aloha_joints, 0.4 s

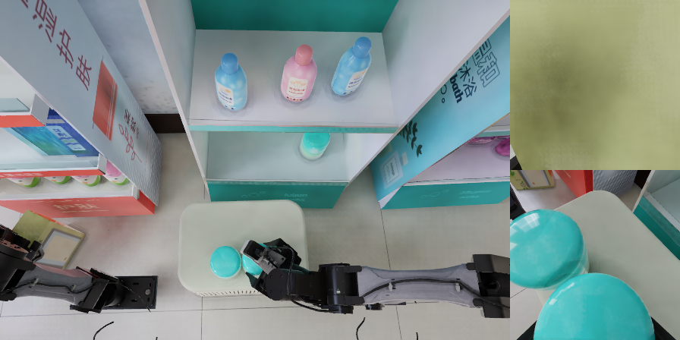R joints 88 59 30 -20 21 22, 66 -44 107, 38 59 -72, 85 -53 0, 74. L joints 65 100 54 -43 1 -91, 113 574 4, -1 -1 -100, 41 91 -1, 91. Camera -11 -11 955, 34 -3 -94, -1 -100 3
[1.139, 1.752, 0.938, -0.755, 0.012, -1.581, 0.99, 1.533, 1.035, 0.523, -0.347, 0.372, 0.385, 0.81]

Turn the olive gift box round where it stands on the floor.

[1.137, 1.744, 0.946, -0.766, 0.012, -1.583, 1.00, 1.541, 1.065, 0.478, -0.308, 0.377, 0.390, 0.67]
